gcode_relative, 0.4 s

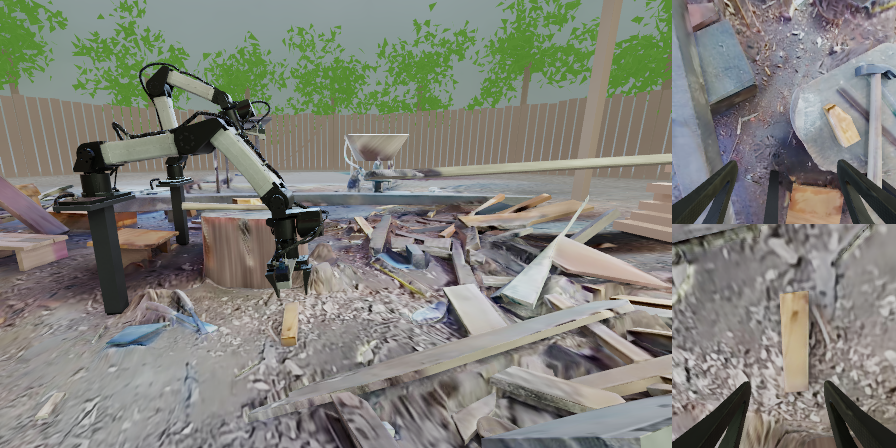R 500 -386 49, 8 -13 -99, -99 10 -10, 69. L 307 266 396, 34 -1 -94, 11 -99 5, 93. Camera 523 -1158 404, 12 97 -22, 99 -12 0

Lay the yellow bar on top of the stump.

T1 G91 G1 X0.1 Y-0.5 Z-0.3 A0.1 B0.0 C0.0 S70.6
T2 G91 G1 X0.0 Y0.0 Z0.0 A0.0 B0.0 C0.0 S93.7
